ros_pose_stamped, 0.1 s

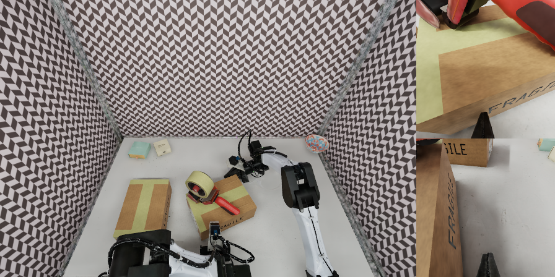R 444 -37 48, -16 88 -44, 98 18 0, 0. L 180 24 56, 89 6 -45, 6 -100 -2, 0. Camera -91 28 856, 70 3 -72, 2 -100 -1
right_pose: {position: {x: 0.4437, y: -0.0373, z: 0.0476}, orientation: {x: -0.543, y: -0.654, z: -0.339, w: 0.405}}
right_gripper: {position: 0.0000}
left_pose: {position: {x: 0.1799, y: 0.0244, z: 0.0565}, orientation: {x: -0.851, y: -0.021, z: -0.525, w: 0.023}}
left_gripper: {position: 0.0000}

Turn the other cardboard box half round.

right_pose: {position: {x: 0.4285, y: -0.0591, z: 0.0639}, orientation: {x: -0.551, y: -0.638, z: -0.363, w: 0.397}}
right_gripper: {position: 0.0001}
left_pose: {position: {x: 0.1888, y: 0.0296, z: 0.0607}, orientation: {x: -0.866, y: 0.014, z: -0.499, w: -0.017}}
left_gripper: {position: 0.0006}
